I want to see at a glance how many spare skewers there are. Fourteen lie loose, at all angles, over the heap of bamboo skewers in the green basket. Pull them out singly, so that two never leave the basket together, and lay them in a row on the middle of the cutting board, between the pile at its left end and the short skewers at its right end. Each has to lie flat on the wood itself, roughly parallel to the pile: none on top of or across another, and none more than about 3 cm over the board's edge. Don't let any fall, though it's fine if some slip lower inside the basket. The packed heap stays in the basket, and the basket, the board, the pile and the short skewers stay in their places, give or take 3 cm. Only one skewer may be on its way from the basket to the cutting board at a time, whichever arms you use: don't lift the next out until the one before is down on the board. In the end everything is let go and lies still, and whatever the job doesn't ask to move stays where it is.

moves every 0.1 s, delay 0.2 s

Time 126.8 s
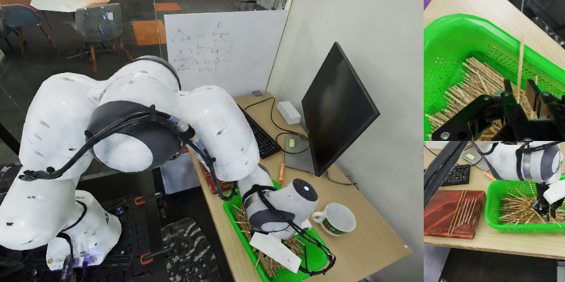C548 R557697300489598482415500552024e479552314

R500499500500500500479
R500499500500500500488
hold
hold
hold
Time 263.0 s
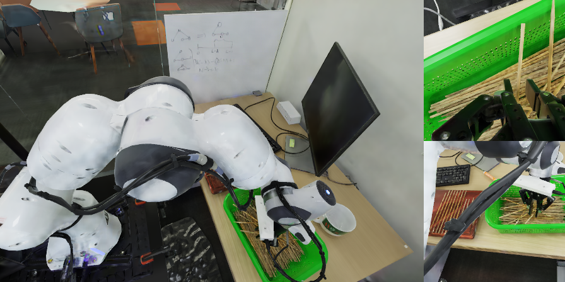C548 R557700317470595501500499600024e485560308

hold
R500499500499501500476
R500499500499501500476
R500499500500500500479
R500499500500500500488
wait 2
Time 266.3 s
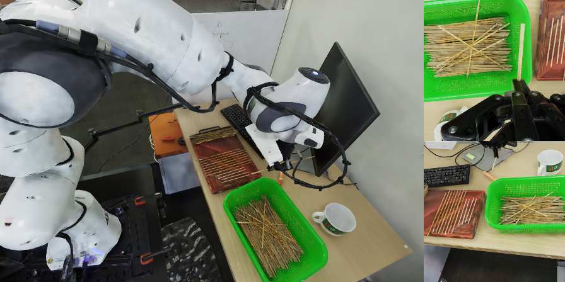C548 R559642351499600500465500594003e453532315

R499504497
R500502498
hold
R502500502
R502499503
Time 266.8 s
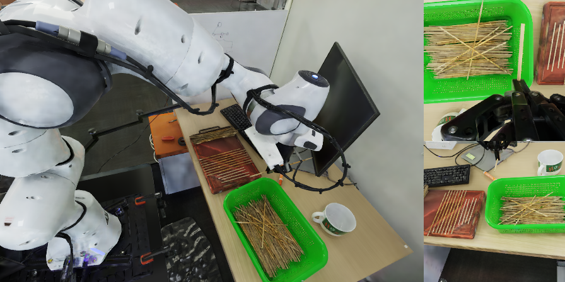C548 R558643349498600499463500593003e453532315

R501500503
R501500502
hold
hold
hold
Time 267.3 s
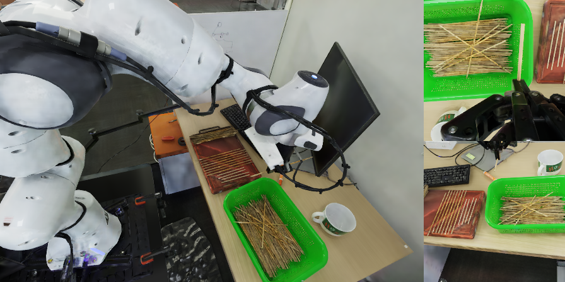C548 R559643349499600500462500593003e453532315

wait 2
R491506512
R484514522
R477520531
R480516525
R479516527
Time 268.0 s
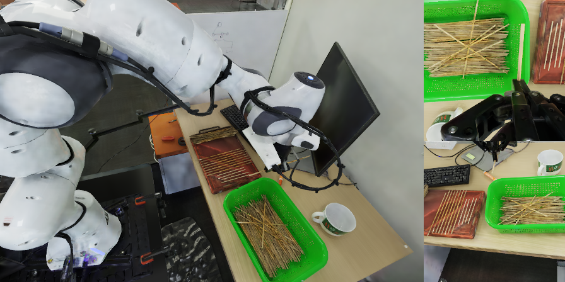C548 R557645352499600501461499592003e453532315

R479517527
R476519531
R481514524
R481516525
R481517526
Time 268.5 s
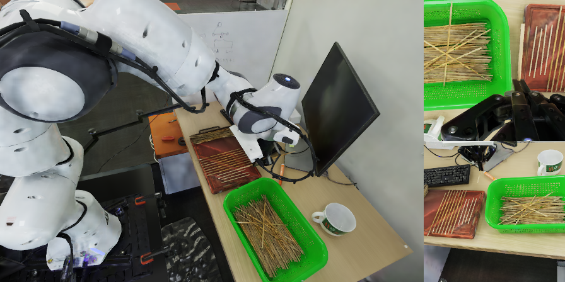C548 R549652363499600502461498592003e452532318

R479521530498502499497
R484517523498502499497
R484519525497501499497
R484522526497501499497
R482526530497501499497
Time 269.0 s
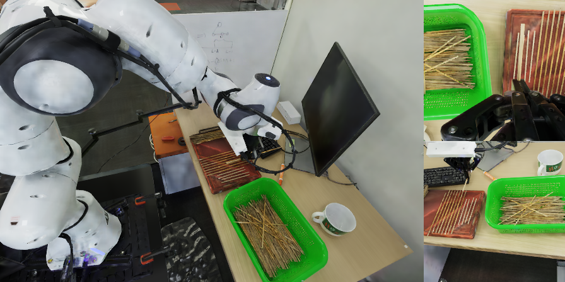C548 R540658373499600502461497592003e451532320

R487522524497501499497
R486523525497501499497
R485523527498502499497
R482526531
R487521524
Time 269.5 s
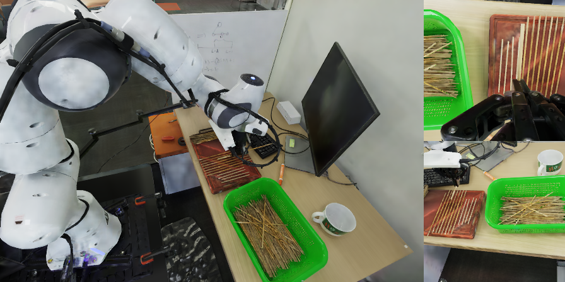C548 R533664382498600502461498592003e452533323

R486522526
R485524527497501499497
R482527532497501499497
R487522526
R486524527
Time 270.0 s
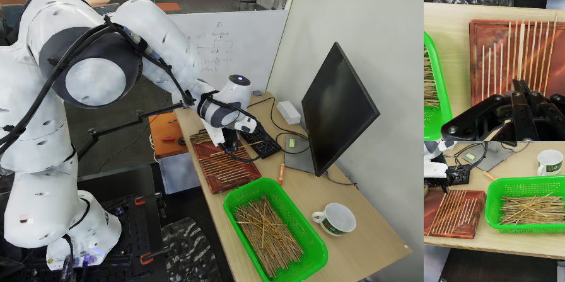C548 R525671392498600502462498592003e454536327

R487526528
R485530531
R490525525
R490528526
R492531527
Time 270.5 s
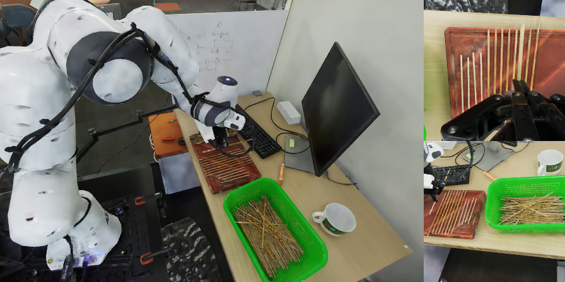C548 R517678401498600502462498592003e457539333

R491536531
R495530525
R496535523
R498540521498501498497
R499543521498501498497
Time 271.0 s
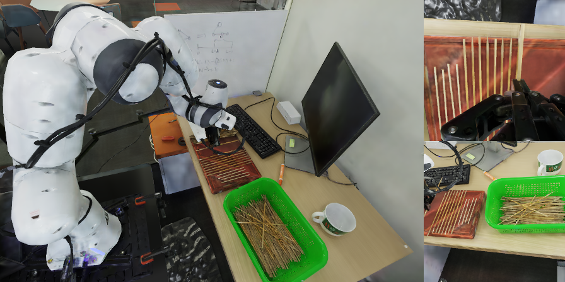C548 R510686409498600502462497592003e459543338

R500538517498501498497
R503536514497501498497
R506533510497501498497
R508531508497501497497
R508528507498501497497
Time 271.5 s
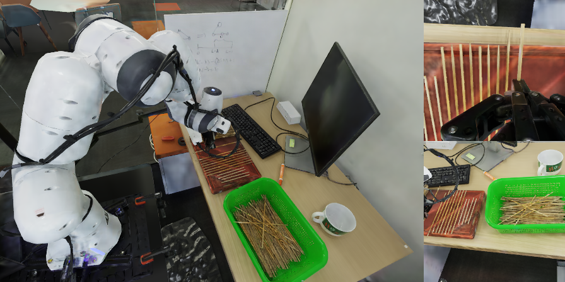C548 R506698415497600502462497592003e463549345

R507526507498501497497
R506522506498500498497
R507520506497500498497
R507519506497500498497
R507519506497500497497
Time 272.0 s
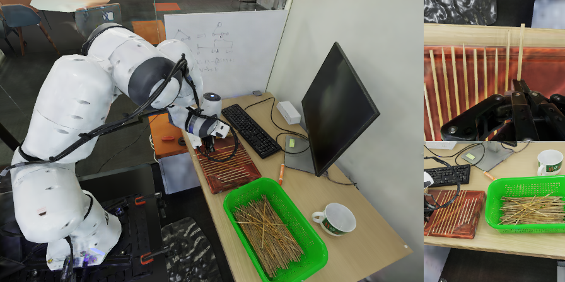C548 R506705416497600502462497593003e466554348

R506519505498500497497
R506516505498500497497
R506513504498501497497
R507510504497501498497
R507509503497501498497
